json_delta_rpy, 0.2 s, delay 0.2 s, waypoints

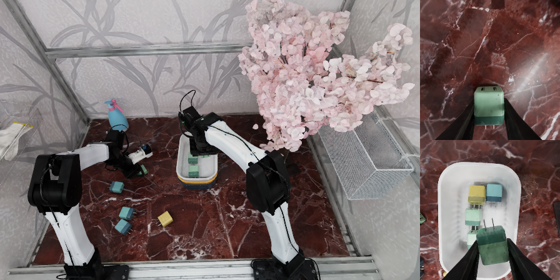R 404 -54 154, 35 0 -94, 5 -100 2, 45. L 404 237 22, 20 -30 -93, -81 -58 1, 41. Camera -122 -76 873, 63 0 -78, -3 -100 -2

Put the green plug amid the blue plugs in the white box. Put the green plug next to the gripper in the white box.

{"right": {"position": {"x": 9.2, "y": 0.3, "z": -56.1}, "rotation": {"roll": 0.9, "pitch": -1.3, "yaw": -4.0}, "grip": 0.00}, "left": {"position": {"x": 1.0, "y": -0.8, "z": 0.0}, "rotation": {"roll": -0.2, "pitch": -0.7, "yaw": -0.6}, "grip": 0.00}}
